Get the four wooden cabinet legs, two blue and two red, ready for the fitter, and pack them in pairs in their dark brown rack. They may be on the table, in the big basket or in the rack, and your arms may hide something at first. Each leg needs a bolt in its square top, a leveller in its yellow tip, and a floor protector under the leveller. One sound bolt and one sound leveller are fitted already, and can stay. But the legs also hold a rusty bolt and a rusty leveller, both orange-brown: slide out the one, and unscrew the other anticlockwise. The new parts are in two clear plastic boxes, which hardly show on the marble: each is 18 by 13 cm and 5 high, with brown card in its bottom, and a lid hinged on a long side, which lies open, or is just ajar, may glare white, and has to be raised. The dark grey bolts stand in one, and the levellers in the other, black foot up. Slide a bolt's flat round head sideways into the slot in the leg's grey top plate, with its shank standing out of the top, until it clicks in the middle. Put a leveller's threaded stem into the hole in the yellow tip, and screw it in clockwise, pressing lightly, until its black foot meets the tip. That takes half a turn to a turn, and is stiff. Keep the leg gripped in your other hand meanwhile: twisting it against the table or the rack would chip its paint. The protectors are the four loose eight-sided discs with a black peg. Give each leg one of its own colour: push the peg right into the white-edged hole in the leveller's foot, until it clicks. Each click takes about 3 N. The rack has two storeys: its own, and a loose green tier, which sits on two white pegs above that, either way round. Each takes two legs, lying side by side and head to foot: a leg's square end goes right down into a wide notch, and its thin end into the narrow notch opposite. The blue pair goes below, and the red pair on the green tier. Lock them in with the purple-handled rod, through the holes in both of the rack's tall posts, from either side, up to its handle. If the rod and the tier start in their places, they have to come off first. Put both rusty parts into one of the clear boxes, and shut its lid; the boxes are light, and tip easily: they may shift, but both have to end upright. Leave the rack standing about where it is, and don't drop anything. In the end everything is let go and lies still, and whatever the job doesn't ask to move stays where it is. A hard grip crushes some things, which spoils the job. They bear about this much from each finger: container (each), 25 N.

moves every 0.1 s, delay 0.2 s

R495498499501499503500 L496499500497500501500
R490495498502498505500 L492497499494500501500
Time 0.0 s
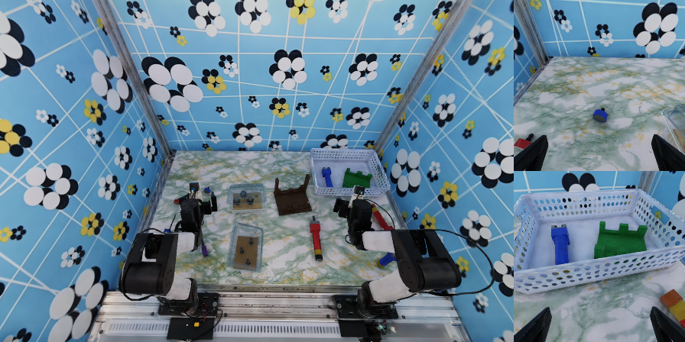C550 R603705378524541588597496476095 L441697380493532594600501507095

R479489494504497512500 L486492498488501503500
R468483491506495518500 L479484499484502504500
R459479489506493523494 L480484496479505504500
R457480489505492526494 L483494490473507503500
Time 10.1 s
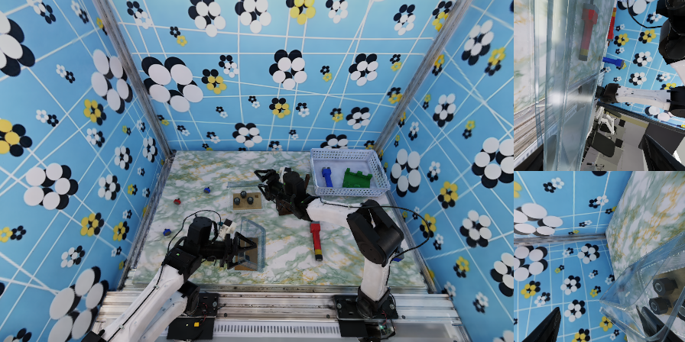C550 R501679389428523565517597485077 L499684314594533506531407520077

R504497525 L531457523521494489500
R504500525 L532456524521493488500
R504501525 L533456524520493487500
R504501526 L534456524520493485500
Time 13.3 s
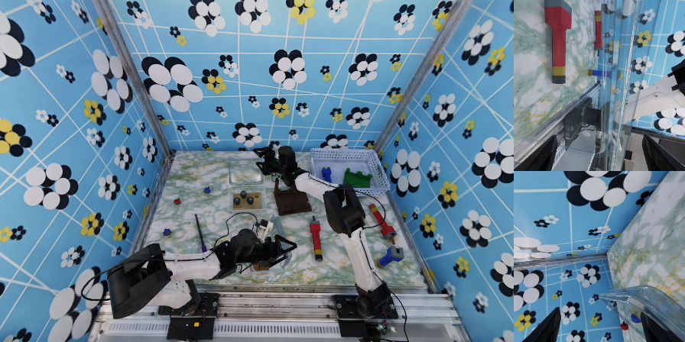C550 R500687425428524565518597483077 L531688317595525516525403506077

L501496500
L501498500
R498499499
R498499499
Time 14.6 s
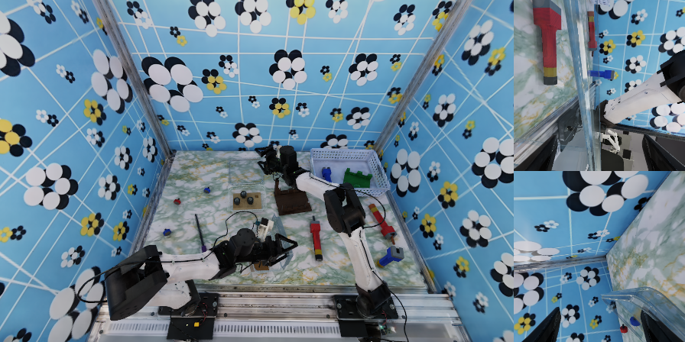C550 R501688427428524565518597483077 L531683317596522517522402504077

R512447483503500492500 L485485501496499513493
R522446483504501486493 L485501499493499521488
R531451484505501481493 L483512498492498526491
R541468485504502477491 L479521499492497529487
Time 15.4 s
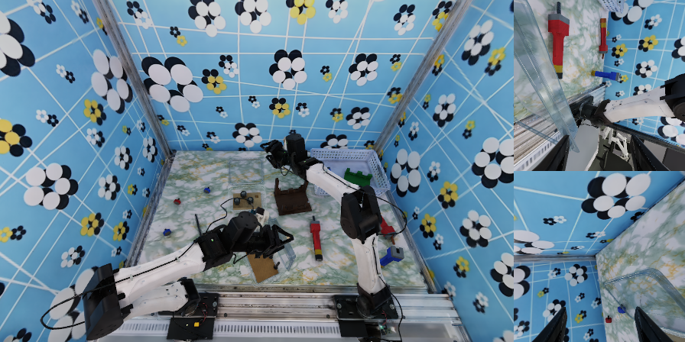C550 R512673421436540566543589488065 L525671318587546518545411510054

R540503486499502481500 L478528498494498523495
R545501486499502481495 L477526499495498523492
R548501486499502480495 L475528498494499524492
R545501486499501482500 L476526498495499522495
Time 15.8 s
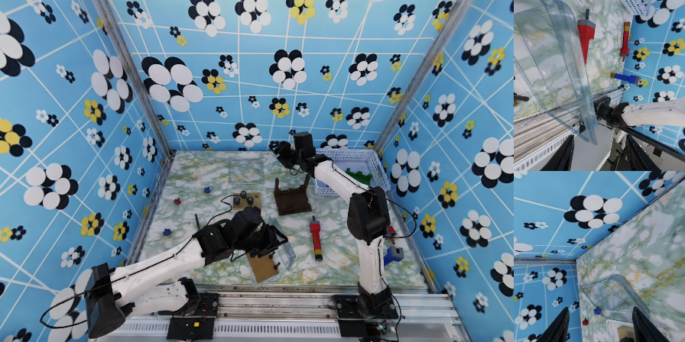C550 R523676420445551566558580487059 L521675318577562517560421514042

R548504486498501481495 L475526497495499523491
R549507485497500480495 L472528496495500524491
R546507484497500482500 L474526497495500523495
R548508484496500481495 L472527497495500523500
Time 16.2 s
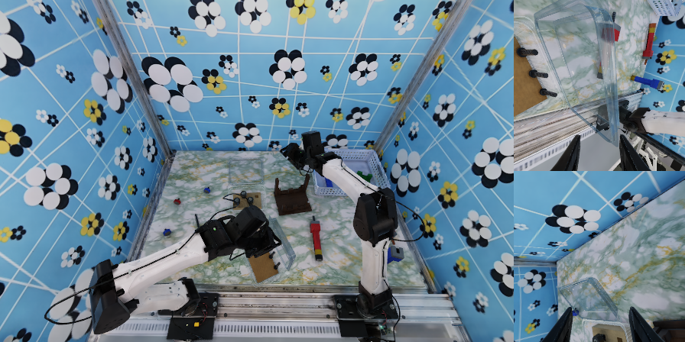C550 R535678419454560565571569486052 L516679318564575516573434517029

R549509483495499481495 L470528496494500524500
R546507484495499482500 L471527496495500523500
R548508484495498482500 L470528496494501523500
R548508484495498482500 L469528496494501524500
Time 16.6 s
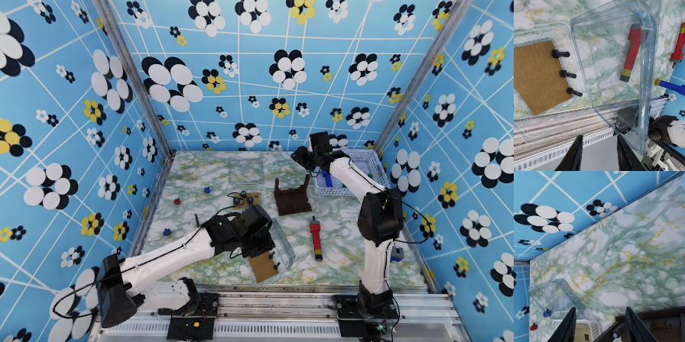C550 R548684417464570562582555485047 L511684317550586513584449519029

R546507484495498482500 L469527496494501523500
R546510484493497482500 L468528497494501523500
R546513484492496482500 L466529496494502524500
R544514485492496483500 L466529496494502523500
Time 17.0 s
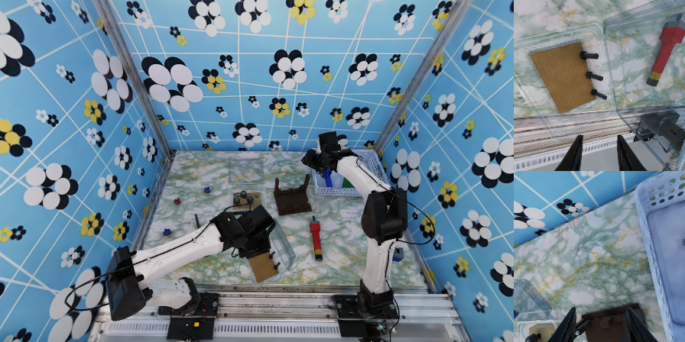C550 R561688416475578558590541485047 L506690317534594508592465519029

R544517488491495483500 L466531496494502523500
R543523489489495483500 L466533496494501522500
R539526490489495485500 L467534495494501521500
R538533489487494485500 L469532494494501519500
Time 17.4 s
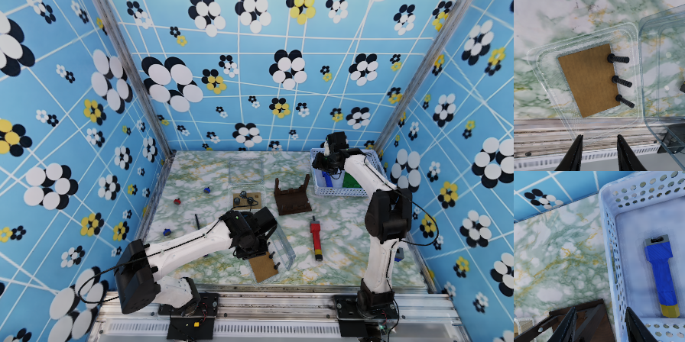C550 R573691415484584553596526488047 L501697317519598505596480517029

R534534489486493486500 L471528493494500516500
R530530491487493487500 L474523494495500514500
R522521490490495490500 L476518494495500512500
R517518489491496492500 L479515494496500510500
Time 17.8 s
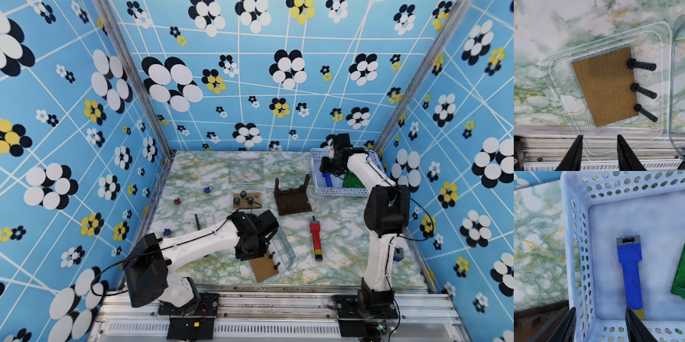C550 R583701415492590544599513492047 L498703317510599503598490517029

R514515490492496493500 L480512494496499509500
R514516492492497494500 L481511493496499509500
R514517492492497495500 L481511493496499508500
R513516491492498495500 L481511493496499508500
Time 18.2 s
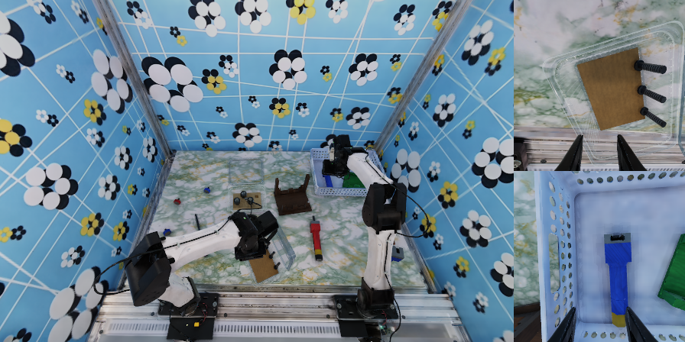C550 R586705415495592539600506497047 L497704317508600503598491516029

R511513491493499496500 L483509494496499508500
R509509491494500497500 L488505495497500506500
R508509491494500497500 L493502497498500503500
R508510492494500497500 L497501498
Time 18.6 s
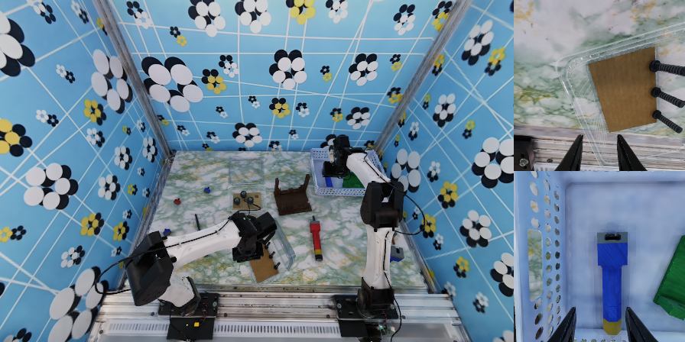C550 R588708415497593536600503500047 L493707316502600500599498517029

R508511492494499497500
R508510491494500497500
R507507490495501498500
R507504490495502498500
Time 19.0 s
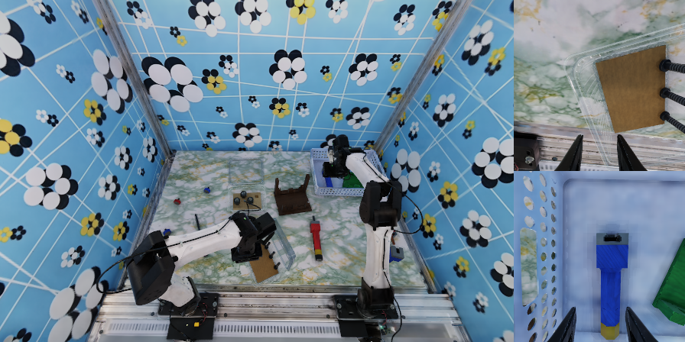C550 R588710415498594534600502503047 L492707316501600499599499517029

R507503491496502499500
R506503491496502499500
R505503492496502499500
R503502493497501499500
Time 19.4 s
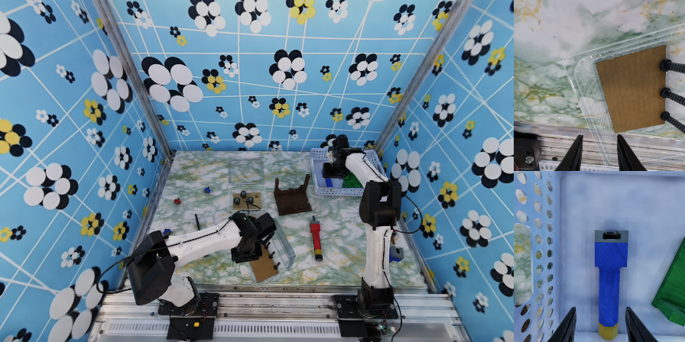C550 R589711415498594533600501502047 L492707316501600499599499517029

R501502495
R500501498
hold
hold
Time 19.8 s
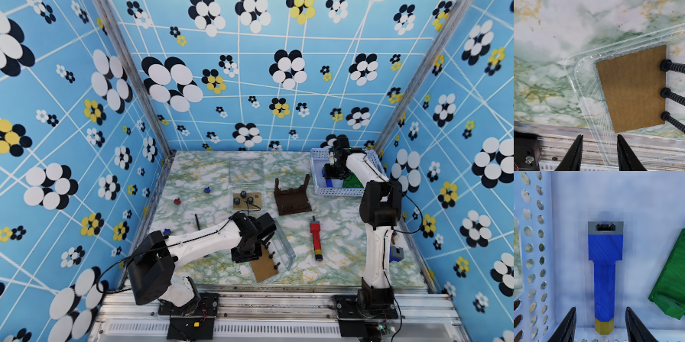C550 R590711413500595531600500502047 L492707316501600499599499517029

R501503501 L501495500500502499500
R502505503 L502491500501503499500
R503513507 L505481500502509498500
R504520510501501500500 L508471500503514497500
R503525511 L514466501504520495500
R502524511 L516468499505524495500
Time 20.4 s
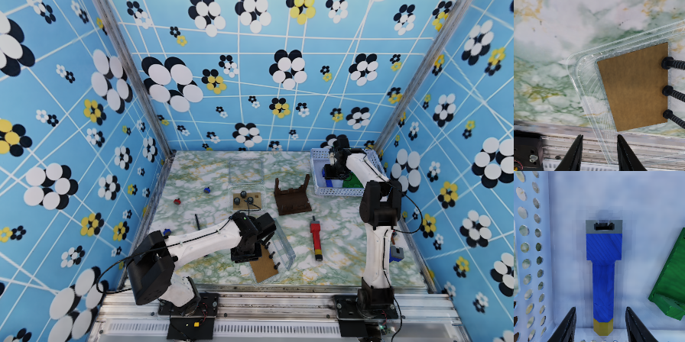C550 R591715414500596529600500501047 L493704316501600500600499510029

R501521509 L517476497504527496500
R501521507 L517481496504528496500
R501518506 L519485497505528496500
R501515505 L521489498505528496500
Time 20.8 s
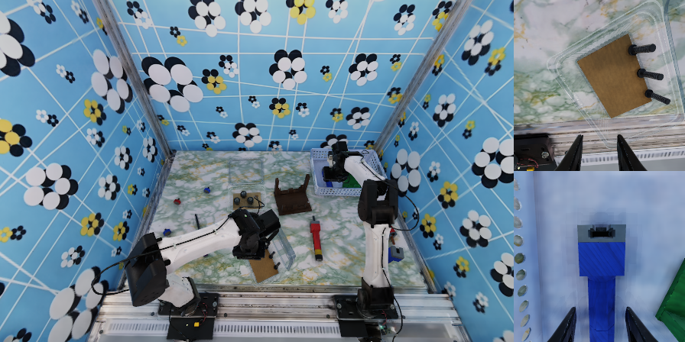C550 R591719416500595531600500501047 L497698315505600502599495488029

R501511503 L523492498506528495500
R501508502 L526494500506528495500
R501507501 L528498501507528494500
R501507500 L530500502507528494500
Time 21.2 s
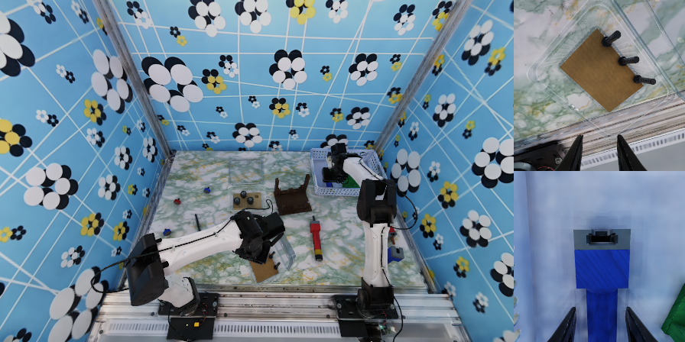C550 R591721417500595531600500501047 L501697313508600503592494462029

R501507500 L530502502508528494500
R500506500 L531504502508528494500
R500504501500500500460 L530507501509528494500
R500503501500500500460 L529510501509528494500
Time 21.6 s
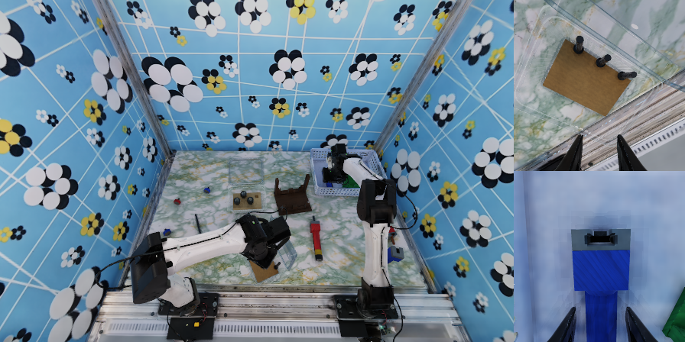C550 R591722417500595531600500501047 L507698312512599504579493439029

R500501500500500500474 L526513501508526495500
R500501500500500500476 L524513502508524495500
R500501500500500500476 L521511503507520495500
R500501500500500500476 L518509502507516495500
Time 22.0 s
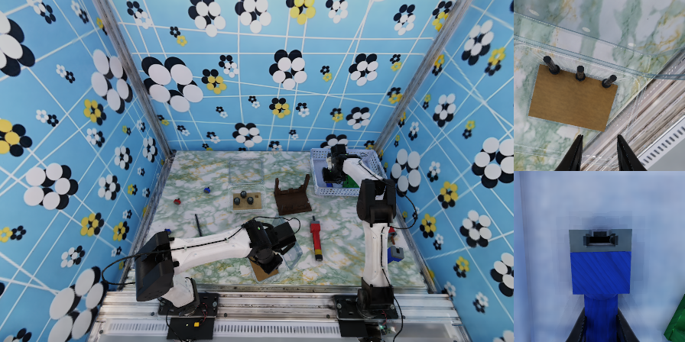C550 R591723417500595531600500501026 L513702311516598506561495421029

L517508502506513496500
L515508502505512496500
L514508503505511496500
L512506503504508497500
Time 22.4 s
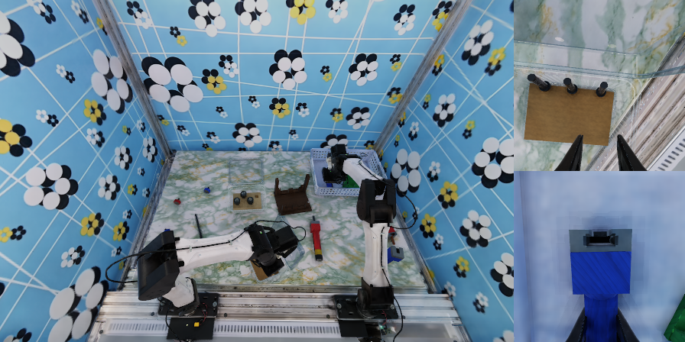C550 R591723417500595531600500501026 L515705311519598507550497413029

L512505502503507497500
L512505502503506497500
L510504501503505497500
L509502501502504497500
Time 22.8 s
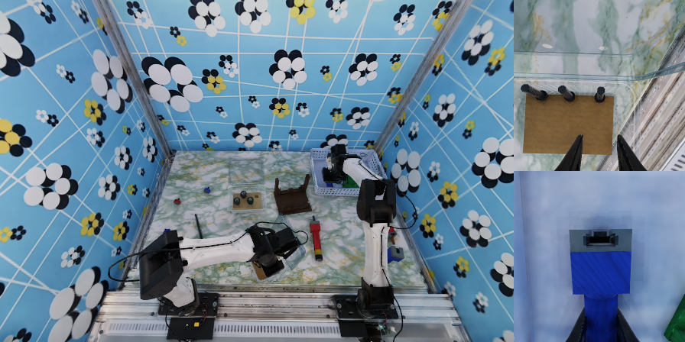C550 R591723417500595532600500501026 L516707311521597508544498410029

L509501501502502497500
L509500501502502497500
L508500501502501498500
L507500501
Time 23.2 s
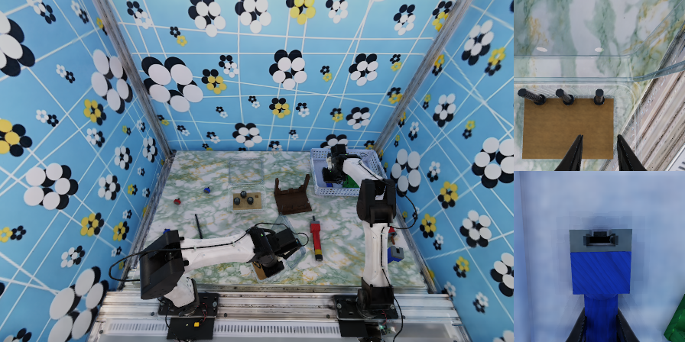C550 R591723417500595532600500501026 L517708311521597508542498409029

L506500501
L505499502
L503499501
L502499501
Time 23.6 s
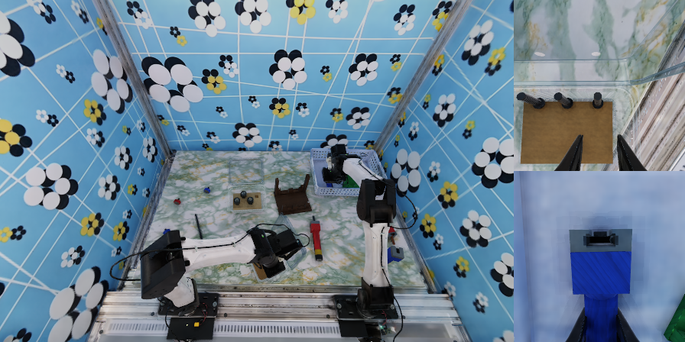C550 R591723417500595532600500501026 L518708311523597509542499409029

L502498500
hold
hold
hold
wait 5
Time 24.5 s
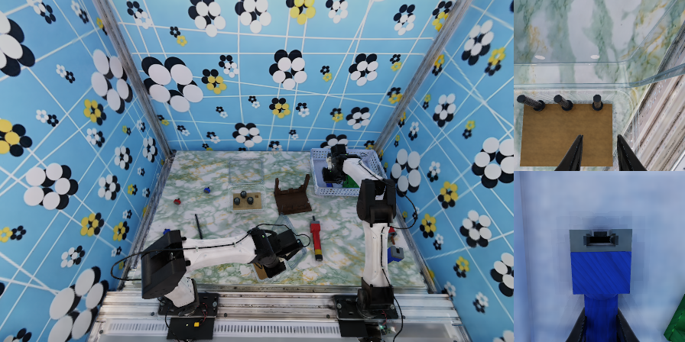C550 R591723417500595532600500501026 L519708311523597510541499409029

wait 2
R500497499 L495499501499500501500
R500493499 L490496503499500503500
R499485501 L477492507497499507500
R499478502500499500490 L466488510495499511500
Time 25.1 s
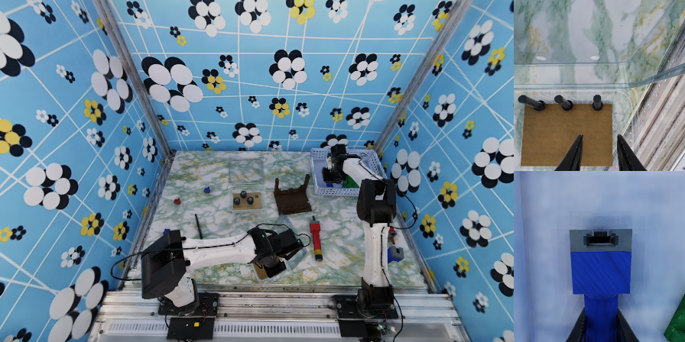C550 R591723417500595532600500501026 L518708311522597509541499409029

R499477502 L468489509496499509500
R498471507502498500490 L465496506494501512500
R498466512504496501490 L461502504492502514500
R496462515505494502490 L467505504492502513500
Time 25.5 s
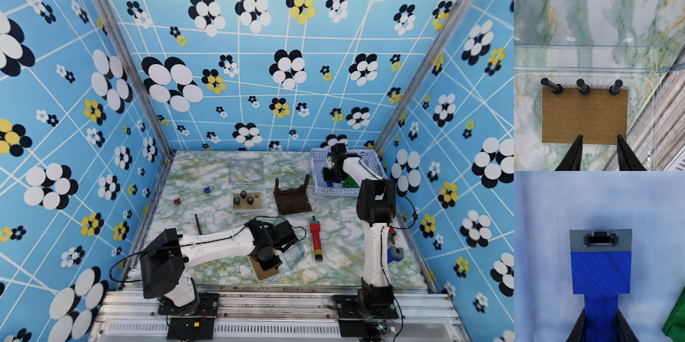C550 R591720417500595530600500501026 L509706315511599507543501410029

R494461515506493502490 L475510502492502511500
R491461511506492503490 L485510496494503507500
R487462508506490503490 L491505495496503504500
R483461504507488504490 L494501497497501501500
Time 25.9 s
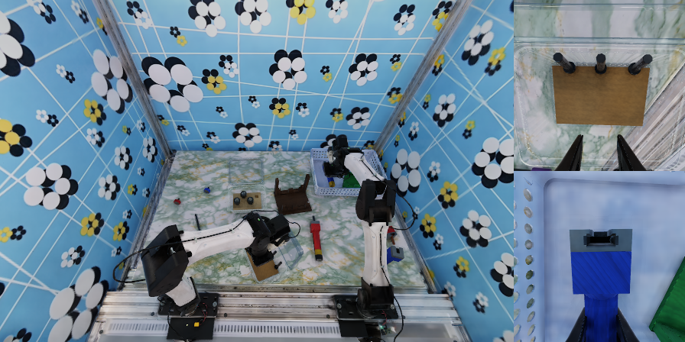C550 R591714421499594534600500505026 L503708317501600502542501409029

R480457503509486504490 L495501497
R476452501511484504490 L495501497
R473444498514483505490 L495501497
R470435495518482505490 L496501497
